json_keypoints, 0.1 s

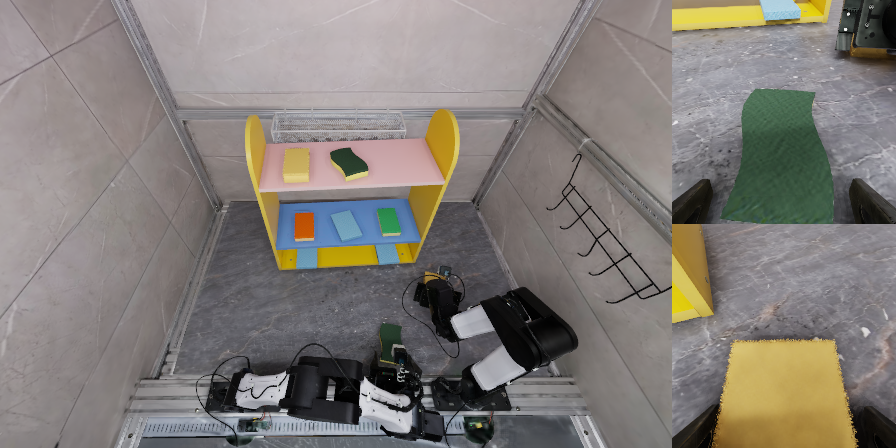R 319 -287 14, 78 -24 -58, -28 -96 2, 91. L 94 -106 23, 90 -10 -43, -11 -99 0, 90. Camera -120 61 888, 64 0 -77, 0 -100 0
{"right": {"points": [225.5, -258.1, 83.9, 334.5, -234.0, 12.9, 302.9, -340.7, 15.6]}, "left": {"points": [-14.0, -94.3, 74.8, 87.8, -160.9, 23.4, 99.7, -51.1, 23.3]}}

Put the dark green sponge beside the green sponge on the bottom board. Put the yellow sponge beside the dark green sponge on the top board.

{"right": {"points": [227.4, -257.5, 81.0, 336.4, -229.6, 11.3, 307.5, -337.7, 12.7]}, "left": {"points": [-12.3, -94.4, 63.6, 89.8, -160.7, 11.9, 101.2, -49.8, 12.4]}}
